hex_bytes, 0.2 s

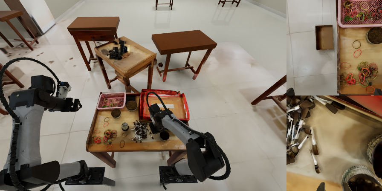R 87 745 322, -5 99 13, 94 0 35, 22. L -392 512 357, 0 88 47, 100 -1 1, 93. Camera 816, 0 76 65, 100 0 0

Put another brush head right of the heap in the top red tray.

7A679A85781B810758C45800800800800800800000
